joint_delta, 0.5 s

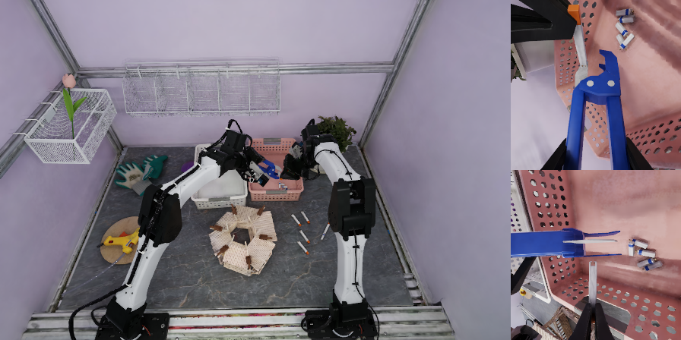R joints 6 125 112 -62 -31 18, 468 -164 115, 16 55 -82, -9 -82 -57, 6. L joints -33 139 126 -29 14 111, 525 -78 127, 47 -60 -65, -30 58 -76, 48. Camera -136 -53 874, 64 -1 -77, -2 -100 0

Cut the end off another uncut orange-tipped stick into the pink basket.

R522299293513536363494 L501498495523450499499
